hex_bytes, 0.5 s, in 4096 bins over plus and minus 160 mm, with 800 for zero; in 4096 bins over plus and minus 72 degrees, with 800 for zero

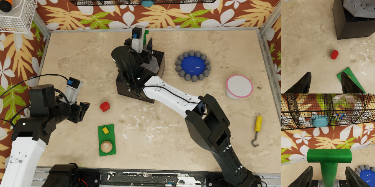R -22 629 507, 30 12 94, 95 -1 -31, 58. L -262 693 272, 26 77 59, 91 0 -41, 56. Camera 866, -5 91 40, 100 5 0

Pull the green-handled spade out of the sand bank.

80F8098177F87FC811FFF8087F97FA8078027FF643
